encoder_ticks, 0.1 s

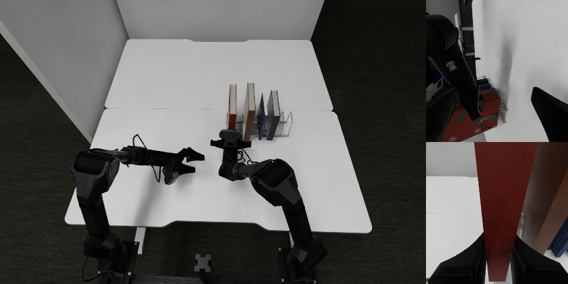R joints 41 127 -65 56 -53 -29, 485 -81 118, 96 -3 -27, -3 -100 1, 27. L joints -9 116 -53 90 -62 56, 328 54 117, 10 -91 -41, -4 41 -91, 98. Camera -119 -43 964, 55 4 -84, 4 -100 -2
2512,3498,1307,2686,1444,1716,27,1949,3372,1445,3074,1344,2681,98

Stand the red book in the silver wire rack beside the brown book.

2494,3529,1263,2681,1474,1694,0,1949,3372,1445,3074,1344,2681,98
